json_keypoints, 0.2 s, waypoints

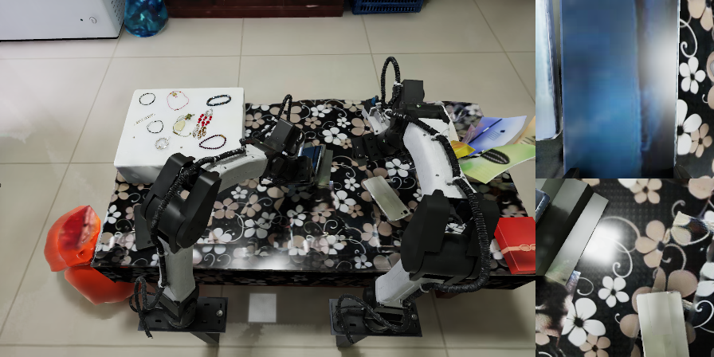R 368 -239 171, 39 12 -91, 31 -95 0, 94. L 351 -72 74, 25 -54 -81, -20 -84 50, 52. Camera -146 3 852, 54 3 -84, 2 -100 -2
{"right": {"points": [321.4, -253.3, 281.1, 350.5, -184.6, 171.2, 385.3, -293.1, 171.7]}, "left": {"points": [321.7, -8.1, 171.4, 343.9, -102.5, 92.2, 358.4, -42.2, 56.6]}}

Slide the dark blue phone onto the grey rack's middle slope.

{"right": {"points": [321.5, -253.1, 281.3, 350.4, -184.6, 171.2, 385.2, -293.2, 171.8]}, "left": {"points": [322.2, -1.9, 147.8, 346.3, -78.1, 57.0, 352.1, -52.3, 42.0]}}
